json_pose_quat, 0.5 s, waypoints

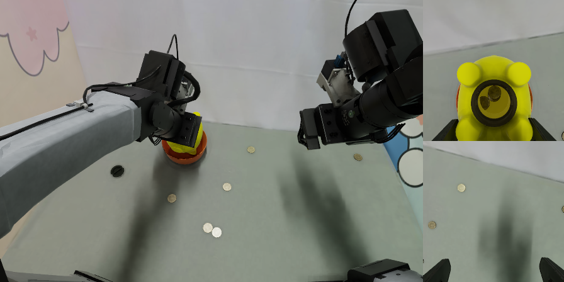R 264 -185 195, 36 3 -93, 8 -100 0, 88. L 353 103 113, 50 -16 -85, -33 -95 -1, 68. Camera 3 49 561, 57 -4 -82, -4 -100 1
{"right": {"position": [0.264, -0.185, 0.195], "rotation": [0.008, -0.982, -0.041, -0.184], "gripper": 0.088}, "left": {"position": [0.353, 0.103, 0.113], "rotation": [0.040, 0.948, -0.160, 0.272], "gripper": 0.068}}

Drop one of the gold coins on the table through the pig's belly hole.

{"left": {"position": [0.352, 0.102, 0.112], "rotation": [0.041, 0.948, -0.161, 0.271], "gripper": 0.082}}
